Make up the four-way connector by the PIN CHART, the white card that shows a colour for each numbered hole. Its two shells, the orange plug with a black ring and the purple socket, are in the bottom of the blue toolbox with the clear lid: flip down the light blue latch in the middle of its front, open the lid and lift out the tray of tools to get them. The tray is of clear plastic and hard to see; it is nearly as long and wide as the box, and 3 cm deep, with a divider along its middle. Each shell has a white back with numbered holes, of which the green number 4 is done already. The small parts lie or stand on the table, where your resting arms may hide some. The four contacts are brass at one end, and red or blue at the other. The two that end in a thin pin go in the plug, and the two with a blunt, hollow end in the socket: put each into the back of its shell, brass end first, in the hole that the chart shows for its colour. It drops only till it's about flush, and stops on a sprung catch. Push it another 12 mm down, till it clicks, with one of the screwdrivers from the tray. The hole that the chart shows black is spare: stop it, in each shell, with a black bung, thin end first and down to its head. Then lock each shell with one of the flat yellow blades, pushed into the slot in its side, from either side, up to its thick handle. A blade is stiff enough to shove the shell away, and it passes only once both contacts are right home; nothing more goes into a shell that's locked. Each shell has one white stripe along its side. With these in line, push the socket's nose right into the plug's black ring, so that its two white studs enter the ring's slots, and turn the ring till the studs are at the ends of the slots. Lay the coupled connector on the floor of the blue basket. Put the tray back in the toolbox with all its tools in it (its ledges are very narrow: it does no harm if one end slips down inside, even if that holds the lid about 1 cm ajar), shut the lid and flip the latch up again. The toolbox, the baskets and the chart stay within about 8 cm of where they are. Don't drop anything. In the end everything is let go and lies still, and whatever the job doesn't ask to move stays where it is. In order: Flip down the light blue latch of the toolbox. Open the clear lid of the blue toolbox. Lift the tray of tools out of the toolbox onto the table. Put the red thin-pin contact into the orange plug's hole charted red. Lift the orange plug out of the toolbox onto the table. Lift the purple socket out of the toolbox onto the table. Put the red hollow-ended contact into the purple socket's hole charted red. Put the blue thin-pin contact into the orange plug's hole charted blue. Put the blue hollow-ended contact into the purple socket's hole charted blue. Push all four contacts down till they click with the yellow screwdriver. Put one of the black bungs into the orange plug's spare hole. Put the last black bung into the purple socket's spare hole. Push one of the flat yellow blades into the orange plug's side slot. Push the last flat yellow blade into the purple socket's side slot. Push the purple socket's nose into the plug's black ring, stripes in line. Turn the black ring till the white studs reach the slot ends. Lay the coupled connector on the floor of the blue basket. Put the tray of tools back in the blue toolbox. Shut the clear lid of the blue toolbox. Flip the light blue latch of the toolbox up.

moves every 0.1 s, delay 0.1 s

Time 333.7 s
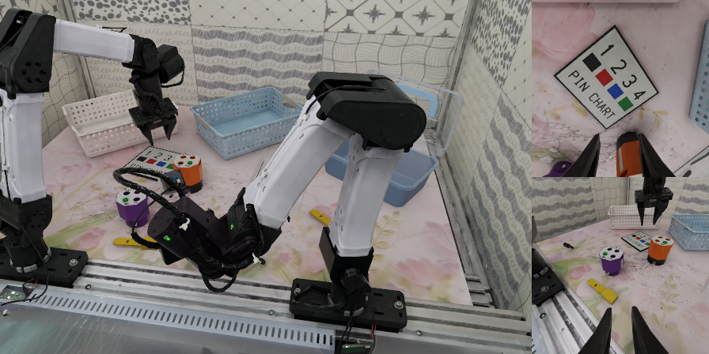C536 R456628395448531580584499555022 L431635476498598518585492552041

L461497481491488492500
L469495485493490493500
L471496484494491493500
L470498480493490492500
L464500477492488492500
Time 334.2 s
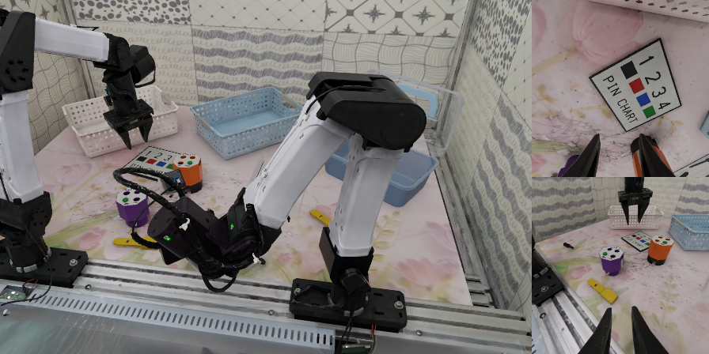C536 R456628395448531580584499555022 L418636472502599511577491564041

L472497483494491493500
L474497481494491492500
L473499477493491492500
L468501472492489491500
L474499478494492493500
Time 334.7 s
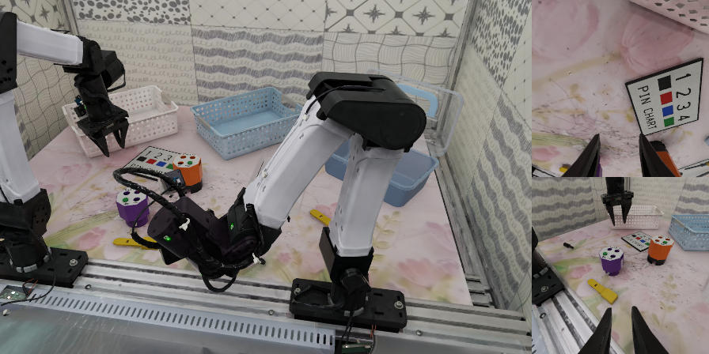C536 R456628395448531580584499555022 L404638467507600506564491576041

L478499477494492492500
L477500474494492492500
L471502469493489491500
L478500475495492493500
L481500474495492492500
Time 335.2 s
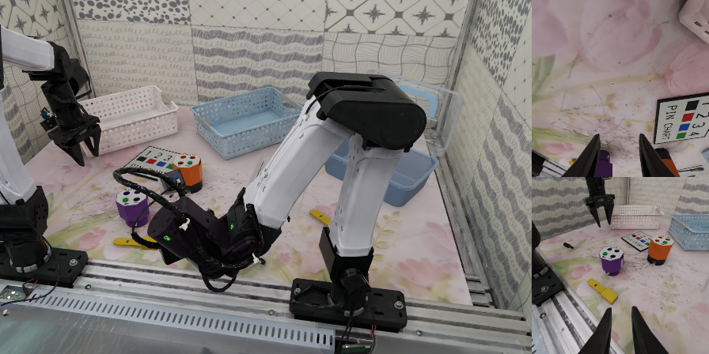C536 R456628395448531580584499555022 L390640460512599501549493587041

L481502472495491491500
L476503467495489490500
L473504464494487491500
L477504464495487491500
L481504465495488491500
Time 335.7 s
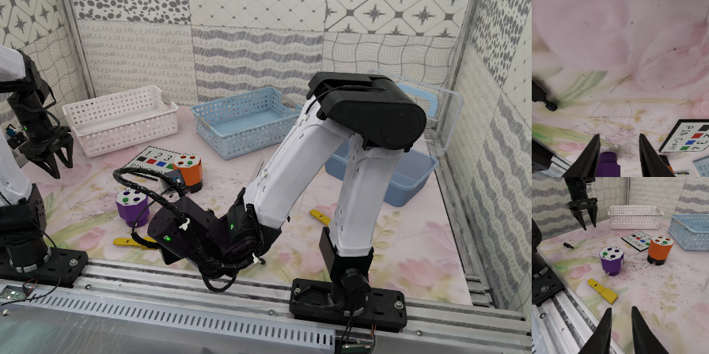C536 R456628395448531580584499555022 L378643450518598499532495595041

L482504463496487490500
L484504464496487491500
L487504466497488491500
L496501476498493492500
L499500479499495493500
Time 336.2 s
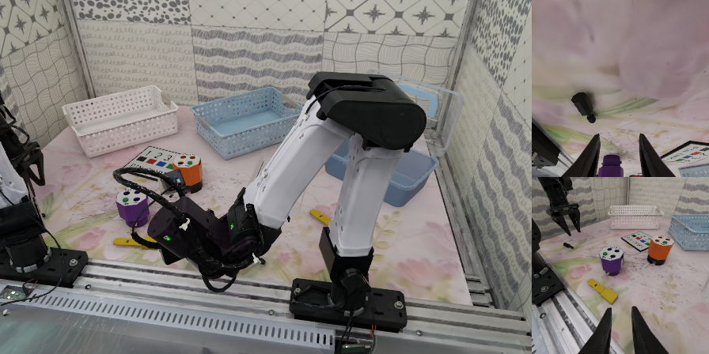C536 R456628395448531580584499555022 L367647437525597498509499600041

L501500481499496493500
L501500480499495493500
L502500483499495494500
L504499486500496494500
L504498487500497494500
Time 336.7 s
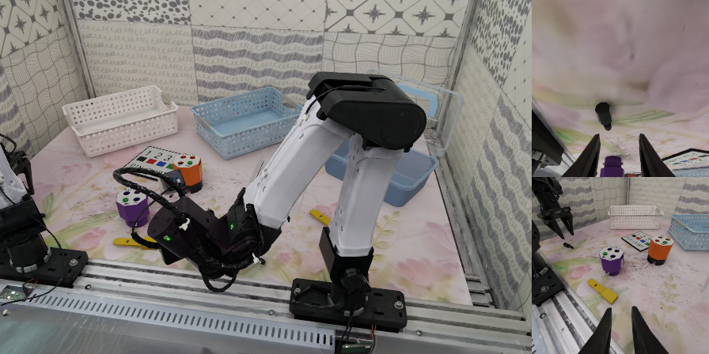C536 R456628395448531580584499555022 L364649432527596499502501600041

L504498489500497495500
L504498489500497495500
L505498489500497495500
L505498491500498495500
L506497494501499495500
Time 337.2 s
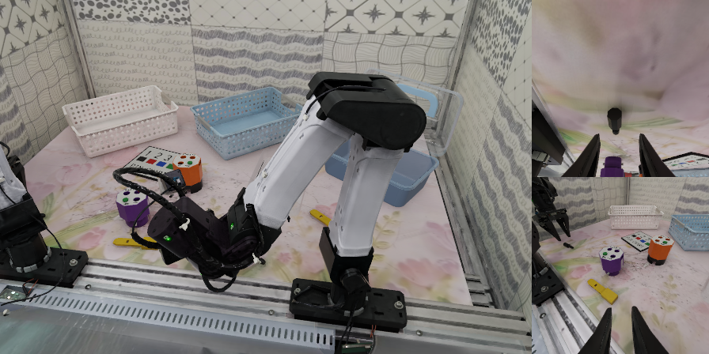C536 R456628395448531580584499555022 L362650429529596499496502600041

L507496495501500496500
L508496496501500496500
L509496496500500496500
L508496497501500496500
L508496497500500496500
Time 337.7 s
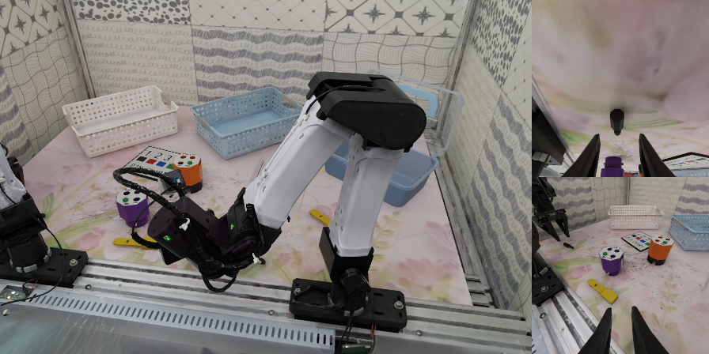C536 R456628395448531580584499555022 L362650429529596500496501600041

L507497497500500496500
L505498497
L503499498
hold
hold
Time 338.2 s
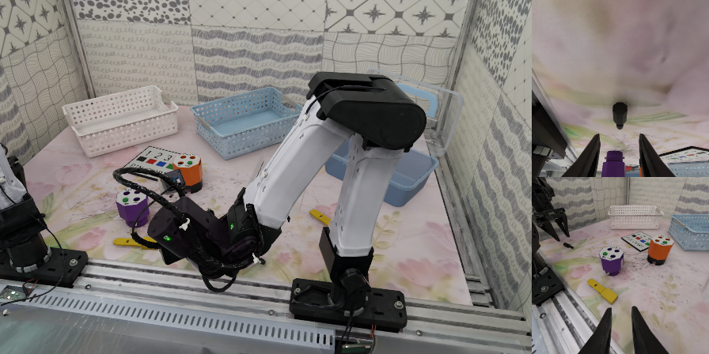C536 R456628395448531580584499555022 L364649428533595500496501600041

hold
hold
R503507505495499494500 L500509501
R506514509489497488500 L500518501
R509518511484495483500 L499522502
R510518510481494482500 L497522504
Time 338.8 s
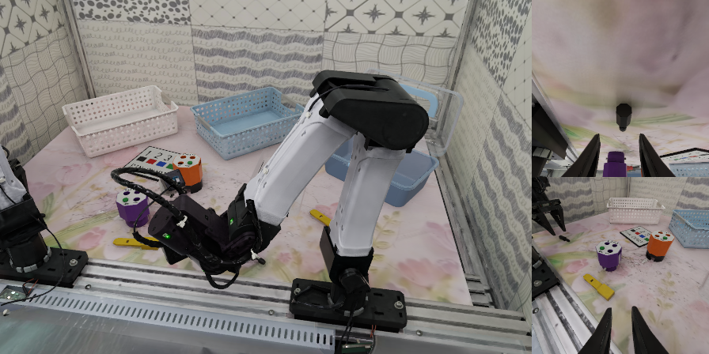C536 R458630397450538578583496555022 L365651427534594499496502600041

R512521505480493480500 L495520506
R515524501479492479500 L495518507502500503500
R517523499478492478500 L495514507501500502493
R519520497478492478500 L495509506501500502493
R521517496478492479500 L495506505501500502468
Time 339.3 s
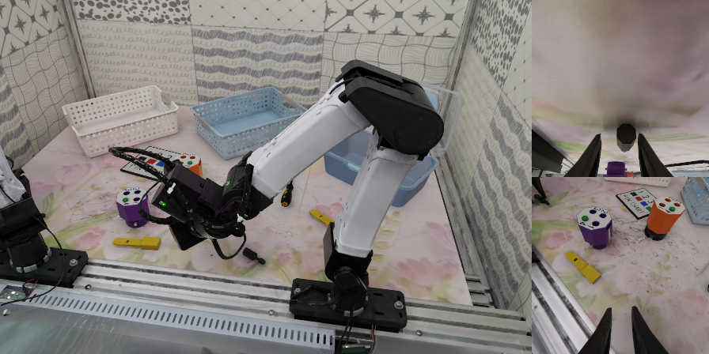C536 R462636401459564565580491560022 L365656427533594500496502600037

R523516494478492479500 L496504505501500501471
R525515493477492479520 L497504504500500501486
R525513493477492479520 L497504504500500501491
R526513492477492479511 L497504503500500501491
R528516490476492478500 L497504503500500501491
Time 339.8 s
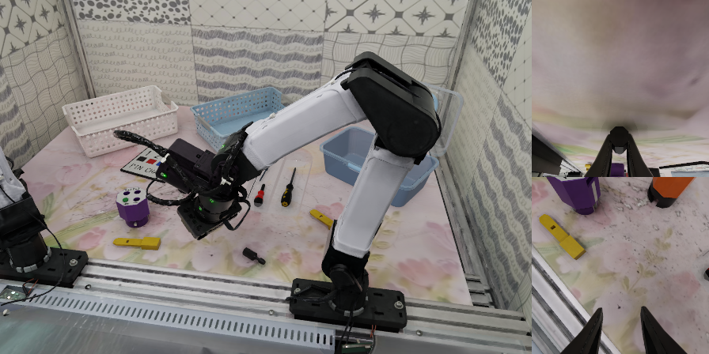C536 R470640403473585544575490566042 L365656427533594500496501600015

R531516489475492478500 L497504503
R531513488475492478500 L497504503
R532511488475492479500 L497504503
R532509487475492480500 L497504503
R531509487475493481500 L497504503
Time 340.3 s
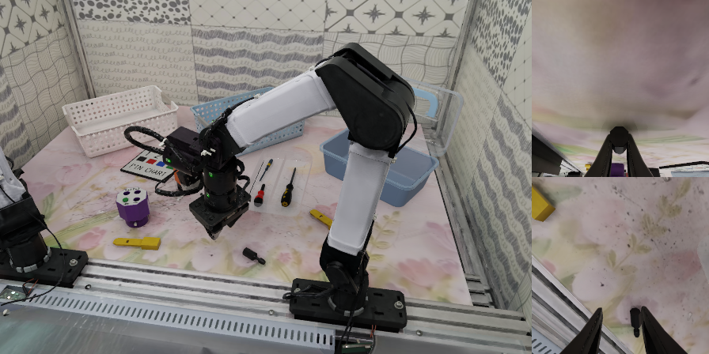C536 R480644404496598517568490572042 L365656427533594500496501600015

R528507486477494483500 L497504503
R524505486480494485500 L497504503
R518502487485495490500 L497504503
R516501488487496491500 L497504503
R515501490487497492500 L497504503
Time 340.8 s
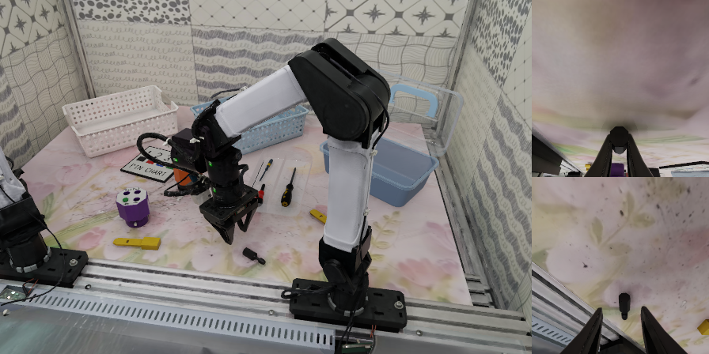C536 R486646403510600500564493577042 L365656427533594500496501600015

R515502491487498491500 L497504503
R516503491487498491500 L497504503
R516503490487498491500 L497504503
R513501490488498493500 L497504503
R510499491490499495500 L497504503
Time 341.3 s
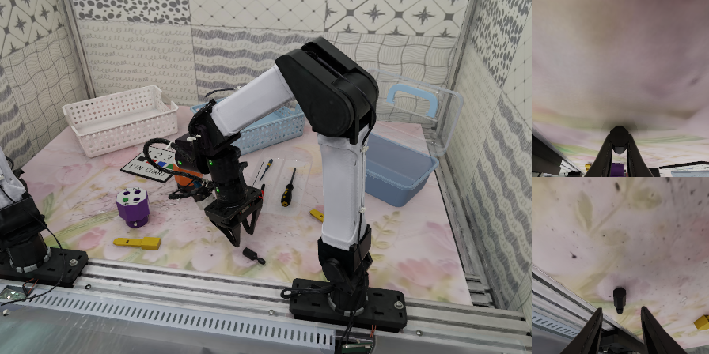C536 R490648402518598491562496579042 L365657427533594500496501600015

R508498491492499496500 L497504503
R507498491493499497500 L497504503
R506498492494500497500 L497504503
R506498492494500497500 L497504503
R506499493495500497500 L497504503
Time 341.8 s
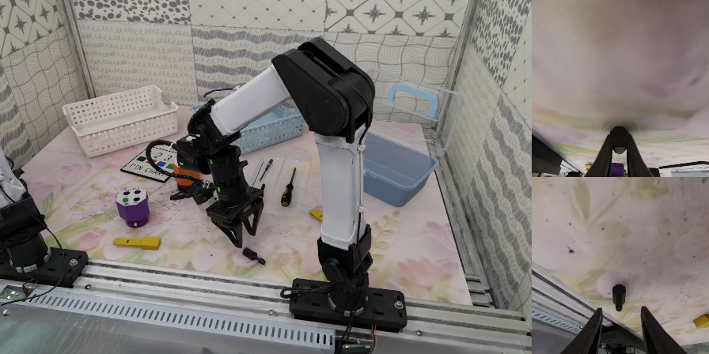C536 R490648401519597488561498579042 L365657427533594500496501600015

R504499495496500498500 L497504503
R503499497 L497504503
L497504503
L497504503
L497504503
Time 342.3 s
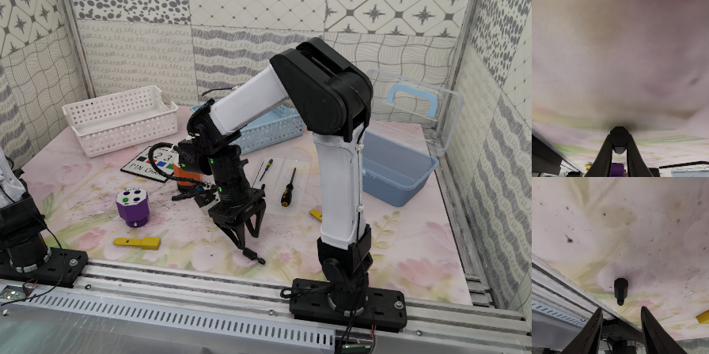C536 R492648400521596484561500579042 L365657427533594500496501600015

L497504503
R500508500501501500500 L497497503
R501515499501502500500 L497492503501499500490
R501518499 L497490503
R503518498 L497486503
R501515499 L498483503
R501513499 L498482502
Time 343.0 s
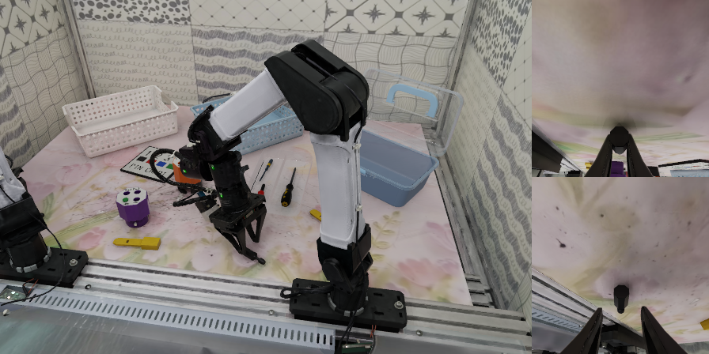C536 R492652400521596484561500579042 L365655427533594500496501600015

R501512499501503500500 L499483502
R502513498 L500487501
R502513499 L500490500
R502514498 L500492501
R502511499501502500493 L499493502
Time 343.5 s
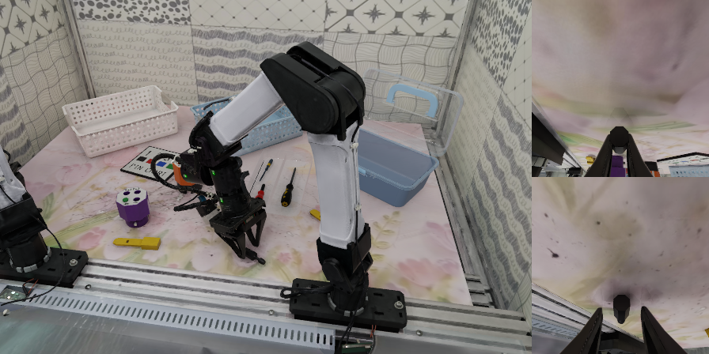C536 R492655400521596484562499579042 L365652427534594500496502600015

R502508499501502500493 L498493502
R502506499 L498493502
R502505498 L498494502
R503505498 L499497501
R503505498
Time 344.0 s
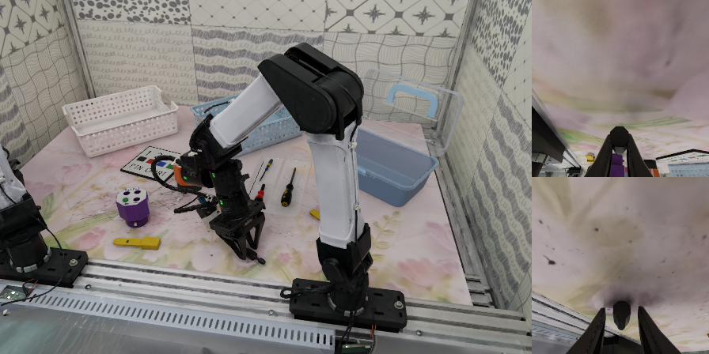C536 R492656400520597485562499579036 L364651428533594501496501600015

R502504498500501499471
R500502500500501500471
R500501500500500500487
R500501500500500500491
R500501500500500500492
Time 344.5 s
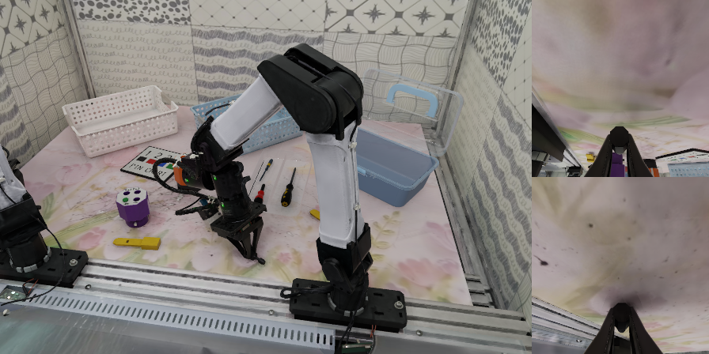C536 R492656399521597484563499578016 L364651428533594501496501600015

R500501500500500500492
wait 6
R499490500
R498478501
R487471506506502505490
R475466511512503509490
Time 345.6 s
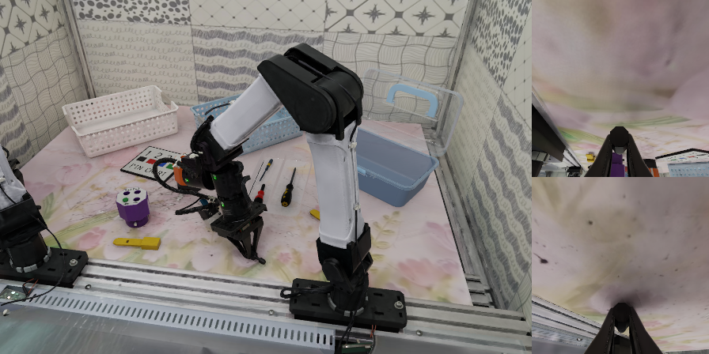C536 R492655400521596484563499577016 L364651428533594501496501600015

R464465516516504513490
R458466518519504515490
R463472519517504513490
R462472520518505514490
R458470523520506516490
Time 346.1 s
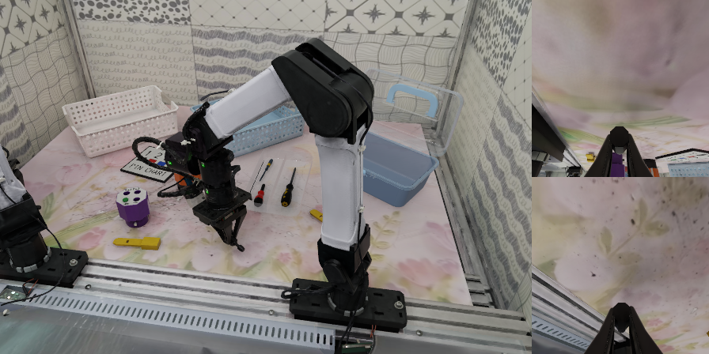C536 R480648403508600499567496574016 L364651428533594501496501600015

R462471521518505515490
R458467522519505517490
R456465524521506518490
R460466521519505516490
R457463522520506518490
